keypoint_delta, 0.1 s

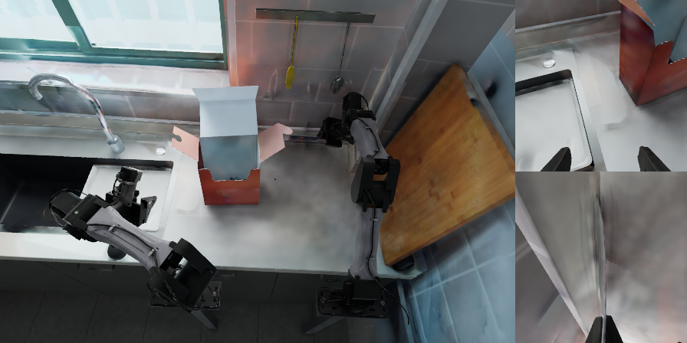R 253 875 725, -40 82 40, -4 42 -91, 3. L -300 736 390, 29 58 76, 94 -1 -35, 53. Camera 967, 2 84 54, 100 -2 0

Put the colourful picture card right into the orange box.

R490486484501502497501498505 L500500500496500502505500499
